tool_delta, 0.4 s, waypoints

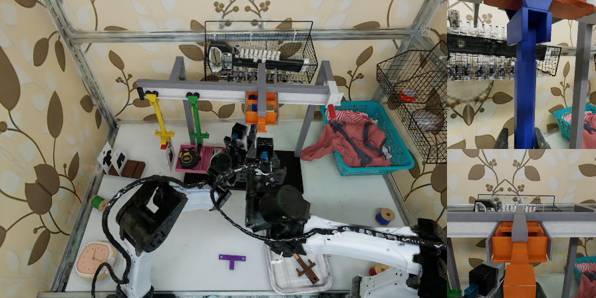R 77 469 394, 9 -14 99, 100 0 -9, 22. L 75 586 561, 44 -30 85, 89 0 -46, 21. Camera 881, -2 78 62, 100 2 0

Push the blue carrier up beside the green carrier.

R500500500500500500494 L496463487517500506499
